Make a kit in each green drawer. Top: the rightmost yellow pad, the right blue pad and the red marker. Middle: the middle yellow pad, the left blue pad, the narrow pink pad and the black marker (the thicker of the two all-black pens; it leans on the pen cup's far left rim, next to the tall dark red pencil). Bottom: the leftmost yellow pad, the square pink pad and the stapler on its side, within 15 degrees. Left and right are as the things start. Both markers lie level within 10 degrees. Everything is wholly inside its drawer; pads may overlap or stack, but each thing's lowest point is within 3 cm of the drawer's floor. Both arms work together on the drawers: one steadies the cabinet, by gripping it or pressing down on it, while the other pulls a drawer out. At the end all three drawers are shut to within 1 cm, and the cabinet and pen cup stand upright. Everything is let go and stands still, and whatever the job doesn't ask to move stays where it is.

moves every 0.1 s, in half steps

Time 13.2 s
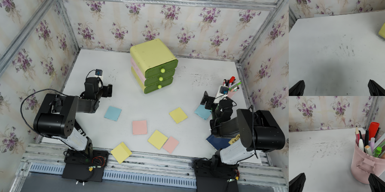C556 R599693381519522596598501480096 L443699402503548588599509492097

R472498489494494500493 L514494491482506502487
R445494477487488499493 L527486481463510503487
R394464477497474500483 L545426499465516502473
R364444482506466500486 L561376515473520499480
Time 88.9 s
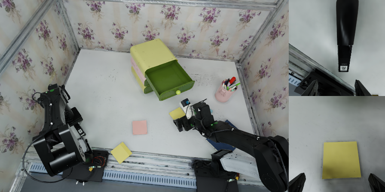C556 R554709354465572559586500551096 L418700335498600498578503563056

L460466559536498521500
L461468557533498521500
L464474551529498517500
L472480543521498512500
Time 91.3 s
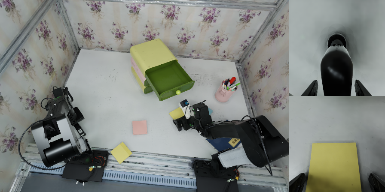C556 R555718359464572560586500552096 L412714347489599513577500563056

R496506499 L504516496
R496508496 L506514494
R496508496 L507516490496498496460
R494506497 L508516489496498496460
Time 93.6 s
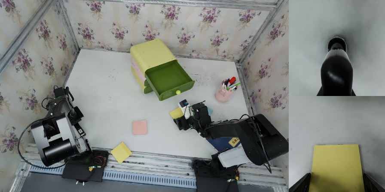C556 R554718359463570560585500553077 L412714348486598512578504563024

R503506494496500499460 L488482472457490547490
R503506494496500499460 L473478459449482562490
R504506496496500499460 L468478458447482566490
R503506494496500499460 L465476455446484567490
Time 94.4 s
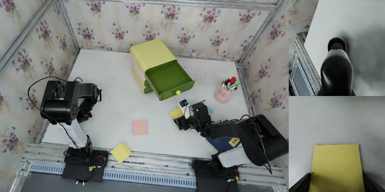C556 R554718359463571560585500553077 L410714345440575473558564550024

R511434483 L487496485464500540490
R508416494 L491504483474498527490
R502428510509500503490 L496504485485496513490
R497450514510498504490 L500502489492496506490
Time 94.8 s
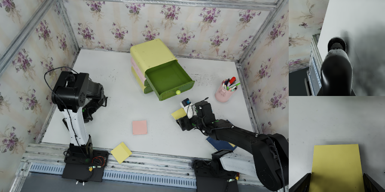C556 R556711354465575555585502553077 L408714344426556464545582536024

R496468516510498504490 L517496497494492500517
R493466521513498504490 L531490502494490497517
R492460528517498505490 L548494519494492492516
R491456533518498507490 L558490532490500487500
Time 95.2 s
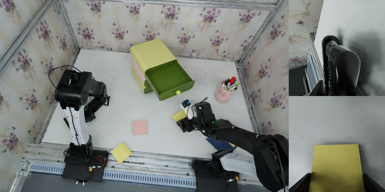C556 R556712352465578552585502553077 L412715347428559463546580538040

R491456533520500508490 L549466530507500479511
R489462528518500507490 L536442524524498470510
R492474520513500504490 L530434515537502450515
R495488511506500503490 L530434515540510436510
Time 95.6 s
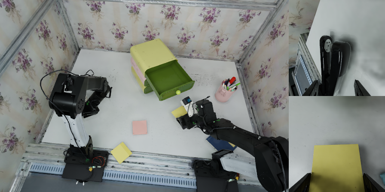C556 R555707356463573558585501553077 L418708353439576476558563551057

R497494506 L514448491537516433513
L505462477534520436508
L498468467539522440512
R501504499 L495466470543524444509
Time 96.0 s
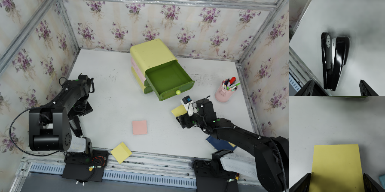C556 R555707357463572559585500553077 L417701349466594499573527562073

R501504499 L484466473545514457511
R501504499 L474466475543504467507
R500504497 L486478489527506478500
L500488500514514488500
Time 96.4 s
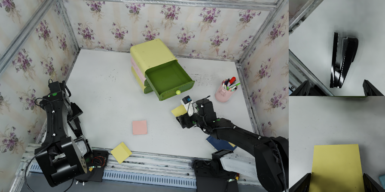C556 R555707357463572559585500553077 L411697343479596517572503570081

R501504499 L513496510504518493500
R501504499 L510496510504514496500
L506494508504510499500
L504494507503508500500
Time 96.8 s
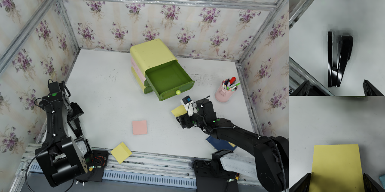C556 R555707357463572559585501553077 L413697344483597519575501566081

L501494504
L500494503
L500494503
L499494501
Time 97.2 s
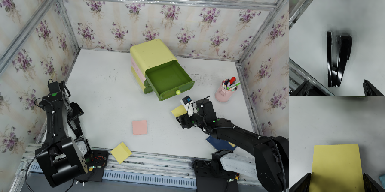C556 R555707357463572558585501553077 L413697344483597519577501564081

L499494501
L499496501
L499496501
hold
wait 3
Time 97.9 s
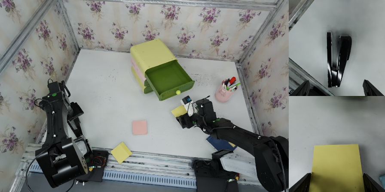C556 R555707357463572558585501553077 L413696344483597520577501564081

hold
hold
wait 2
R515484467489504495490 L524484529508504500492
R530468437477508489490 L549468556516510501492
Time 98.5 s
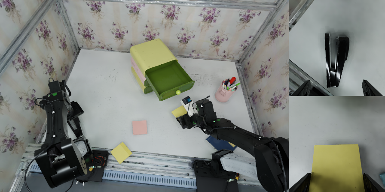C556 R556706355464574557585501553077 L415695346483596522579499561076

R529406439484510493490 L582448591521526501483
R523360453494512494490 L599438607524532504487
R509340467497510497490 L605432616526536505481
R501342476496510496490 L605428619528536505488
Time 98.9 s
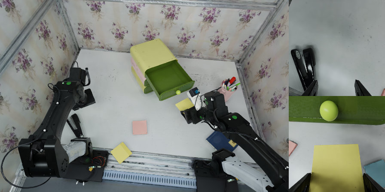C556 R556679352463569562587501550077 L433684363491593537592493539053

R486352503496510496490 L602424619528534505482
R472354529499510496490 L605424622528536505487
R454378573501510499490 L608424622528538505481
R441404604503510500490 L609424623530538507487
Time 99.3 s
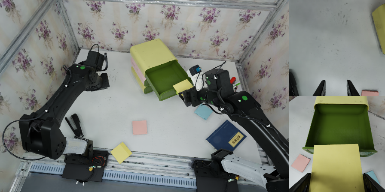C556 R548652360463566565587501549077 L452672381501587549598490516029

R435458630501510499490 L611426621530542507481
R433492641501510499490 L614428624533544507487
R438514638507508501490 L616432624533548507486
R440524637511506503490 L623436626531550505492
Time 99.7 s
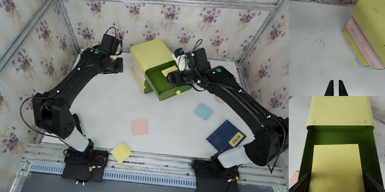C556 R536656382466570562589502546077 L470660400512579560599491492005

R453538608514506503490 L632444625531552505492
R464546588514506503490 L636450624531554505500
R477550567511504503490 L636454630537550502500
R482562558508504500490 L638456637540548499500
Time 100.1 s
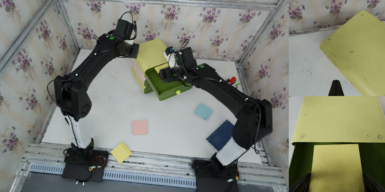C556 R530665394466569564589501546077 L491652420526570566594496467000

R488566544 L603502603530536498500
R489562534503504497490 L572546567518526501500
R496542524 L537562528509516503500
R499528521504504499490 L524554518506510503500
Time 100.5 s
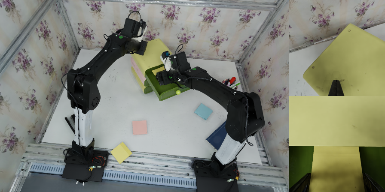C556 R528675398466570563589501546077 L499656430534565568590499456000

R503518514504504499515 L521544515506506500500
R504512510503504497515 L519540515506506497500
R506510506501502499514 L516548510503504500500
R507512504 L511550505
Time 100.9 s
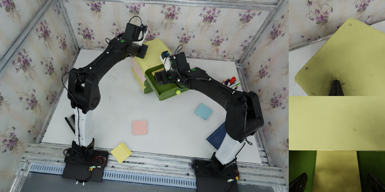C556 R528675399466569564589501546091 L500661430534565568589499455000

R506514503 L511536505
R504514501 L508534500
R504514501 L506534497494504503500
R504510501 L506534494493504504500
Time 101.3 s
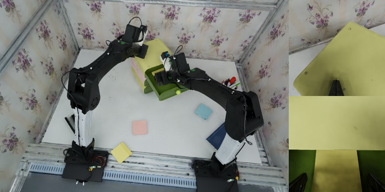C556 R528676399466569564589501546091 L501661432536562570589499455000

R504506501 L504534493493504504500
R504502501 L504534493493504504500
L504532493493502504500
L503532491492502503500
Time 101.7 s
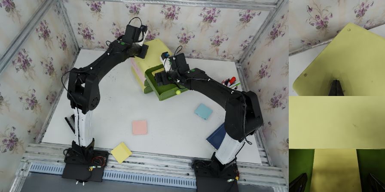C556 R528677399467569564589501545091 L501661432536561571589500454000

L501532490490502504500
L501532490490502504500
L500532489490502504500
L500530489490500504500
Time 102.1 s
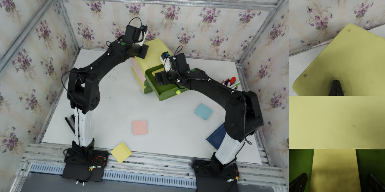C556 R528677399467569564589501545091 L502661432536560571589500454000

L500528492490500504500
L500528492490500504500
L500528492490500504500
L500528492490500504500
L500526492490500504500
L500526492490500504500
L500526492490500504500
L500526492490500504500
L500526492490500504500
L500526492490500504500
L500526492490500504500
L500526492490500504500
R514482472493500496500 L500526492490500504500
R526464444486500492500 L500526492490500504500
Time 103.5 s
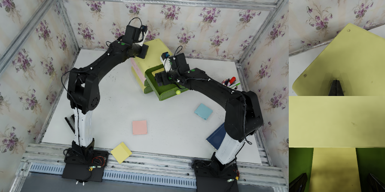C556 R529678398468571563589501545091 L502661432536560571589500454000

R531412422489494492500 L500526492490500504500
R530354412499488499500 L500526492490500504500
R547330423507480504500 L500526492490500504500
R568342430509476506500 L500526492490500504500
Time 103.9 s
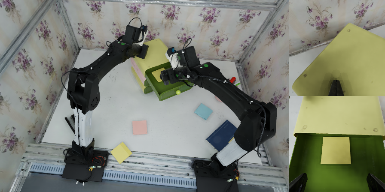C556 R535659389466571562587500549091 L502661432536560571589500454000

R599394435503472503500 L500526492490500504500
R611436438500468500500 L500526492490500504500
R609480431501466499500 L500526492490500504500
R602504424503462500500 L500526492490500504500
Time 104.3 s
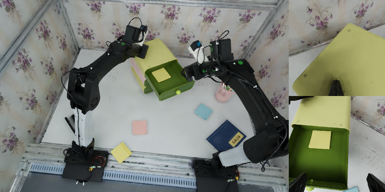C556 R558649384462569562584498554091 L502661432536560571589500454000

R586542417503462500500 L500526492490500504500
R577562421504462499500 L500526492490500504500
R558584428504462499505 L500526492490500504500
R550590437507462498505 L500526492490500504500
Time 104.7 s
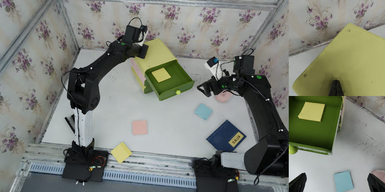C556 R576663373458572556579499561094 L502661432536560571589500454000

R542594451511464500500 L500526492490500504500
R540596461514464500500 L500526492490500504500
R535600473517466500500 L500526492490500504500
R532604481516468498500 L500526492490500504500
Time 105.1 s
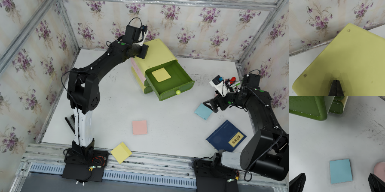C556 R586683366454572551573498569095 L502661432536560571589500454000

R530616487511470500500 L500526492490500504500
R528620491509472503500 L500526492490500504500
R521608493504478507500 L500526492490500504500
R511594491500482508500 L500526492490500504500
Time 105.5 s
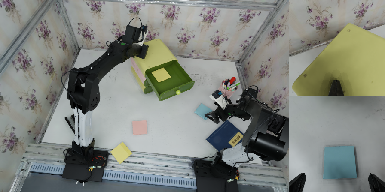C556 R593705362449574544567502575095 L502661432536560571589500454000

R500548497503486508500 L500526492490500504500
R492514500507490507500 L500526492490500504500
R487490502507492507500 L500526492490500504500
R484488499504494510500 L500526492490500504500
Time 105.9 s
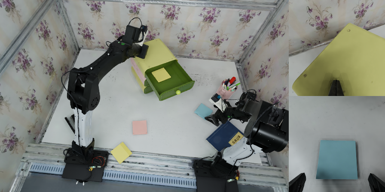C556 R594710363448574543564500577095 L502661432536560571589500454000

R483488495502496510500 L500526492490500504500
R483488495500498511500 L500526492490500504500
R484490493499498510500 L500526492490500504500
R489492495499498507500 L500526492490500504500
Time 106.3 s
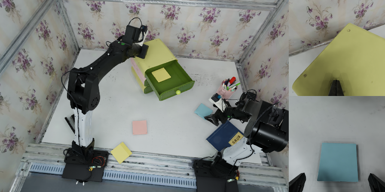C556 R593709363446572544563500578095 L502661432536560571589500454000

R491494494 L500526492490500504500
R496496499 L500526492490500504500
L500526492490500504500
L500526492490500504500
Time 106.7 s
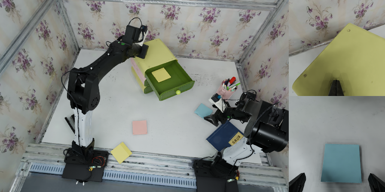C556 R592709362444571543562502578095 L502661432536560571589500454000

R503498503 L500526492490500504500
R503498503 L500526492490500504500
R503498503 L500526492490500504500
R503498503 L500526492490500504500
R503498503 L500526492490500504500
L500526492490500504500
L500526492490500504500
R503508511501504499500 L500526492490500504500
R503518520500508500500 L500526492490500504500
R505518518500508500500 L500526492490500504500
R502520510497506500500 L500526492490500504500
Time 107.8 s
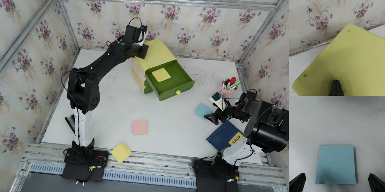C556 R593709365446570546564500577095 L502661432536560571589500454000

R497534506497504500500 L500526492490500504500
R496548504 L500526492492500503500
R494558500494502500500 L500526492490500504500
R493556496493502502500 L500526492490500504500
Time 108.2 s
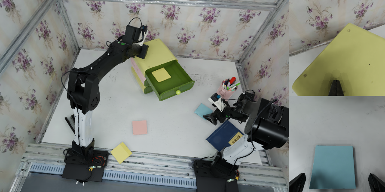C556 R593713366446570547565499576095 L502661432536560571589500454000

R494546494494502500500 L500526492490500504500
R493542493493502502500 L500526492490500504500
R494534492493502502500 L500526492490500504500
R493528490493502502500 L500526492490500504500
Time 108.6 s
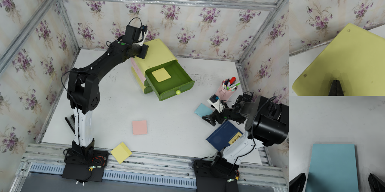C556 R593716366446570547565499576096 L502661432536560571589500454000

R493524490493502502500 L500526492492500503500
R493522490493500502500 L500526492490500504500
R493522490493500502500 L500526492490500504500
R494522489493500502500 L500526492490500504500
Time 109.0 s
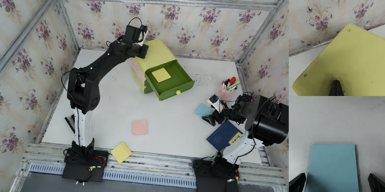C556 R593717366446570547565500576096 L502661432536560571589500454000

R494520489493500502500 L500526492490500504500
R497512492 L500526492490500504500
R499506496 L500526492490500504500
R499506496 L500526492490500504500
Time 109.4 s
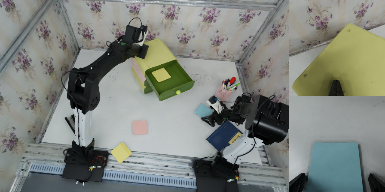C556 R592718366446570546565501576096 L502661432536560571589500454000

R499506496 L500526492492500503500
R500506494 L500526492490500504500
R500506494 L500526492490500504500
R500506494 L500526492490500504500
R500506494 L500526492490500504500
R499506496 L500526492490500504500
R500506497 L500526492490500504500
R500504497 L500526492490500504500
R501504496497502500460 L500526492490500504500
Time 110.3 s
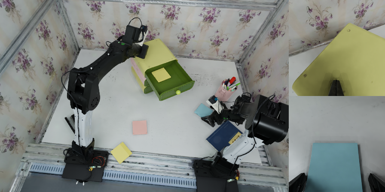C556 R592718366446570547565500576086 L502661432536560571589500454000

R500504494496502499460 L500526492490500504500
R498504493496502499460 L500526492490500504500
R498504493496500499460 L500526492490500504500
R498504493496500499460 L500526492490500504500
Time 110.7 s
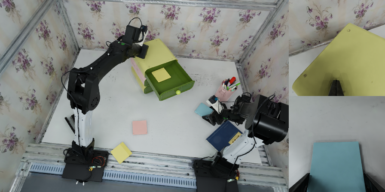C556 R592718366446570547565500576078 L502661432536560571589500454000

R501478490 L500526492490500504500
R505452486 L500526492490500504500
R508432483 L500526492490500504500
R514412488 L500526492490500504500
R514422505510498498490 L500526492490500504500
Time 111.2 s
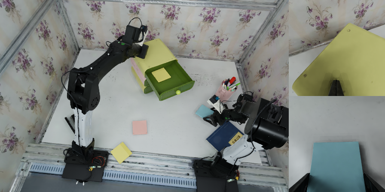C556 R592713362446573541566507575078 L502661432536560571589500454000

R513438513514498500490 L500526492490500504500
R507460513514498500490 L500526492490500504500
R504464515514496500490 L500526492490500504500
R507462521517496497490 L500526492490500504500
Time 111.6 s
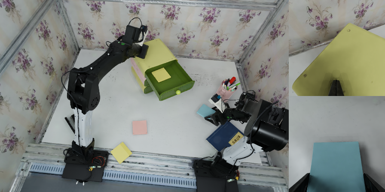C556 R592711361445574540566508575078 L502661432536560571589500454000

R509462523517498497490 L500526492490500504500
R509464523518498498490 L500526492490500504500
R505472518516498498490 L500526492490500504500
R500484511510498501490 L500526492490500504500
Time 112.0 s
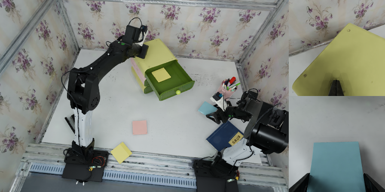C556 R594708363447572544566503575078 L502661432536560571589500454000

R497492506 L500526492490500504500
R499496504 L500526492490500504500
R499498504 L500526492490500504500
L500526492490500504500
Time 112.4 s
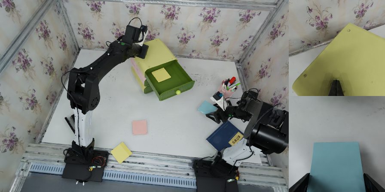C556 R593707363445571545565502576078 L502661432536560571589500454000

L500526492490500504500
L500526492490500504500
R487470485489510503490 L500526492490500504500
R474440469477520509490 L500526492490500504500
R464394468479526505490 L500526492490500504500
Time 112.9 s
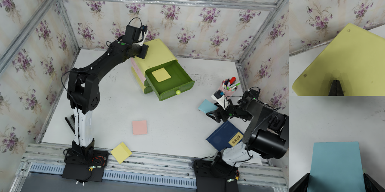C556 R593703363446571546567503574078 L502661432536560571589500454000

R457370469480528503490 L500526492490500504500
R456364477482532499490 L500526492490500504500
R456370479479538499490 L500526492490500504500
R450378491480542497490 L500526492490500504500
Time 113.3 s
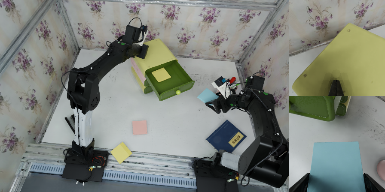C556 R584677362452570552574501567078 L502661432536560571589500454000

R448382502482546496490 L500526492490500504500
R434390525487546496490 L500526492490500504500
R423398545491546497490 L500526492490500504500
R405426566496544499490 L500526492490500504500
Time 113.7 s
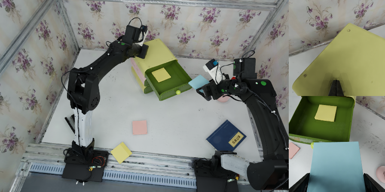C556 R566652365458571556580501560078 L502661432536560571589500454000

R395454588497542500490 L500526492490500504500
R391492606499540499490 L500526492490500504500
R391508620501538499490 L500526492490500504500
R400526626508534500490 L500526492490500504500
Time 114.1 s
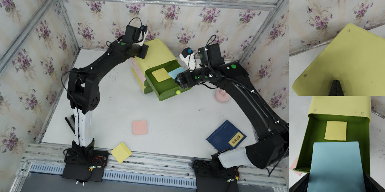C556 R543652376463575554584504554078 L502661432536560571589500454000

R407534624513528501490 L500526492490500504500
R437546611514522500490 L500526492490500504500
R459550600516518501490 L500526492490500504500
R477552587516516501490 L500526492490500504500
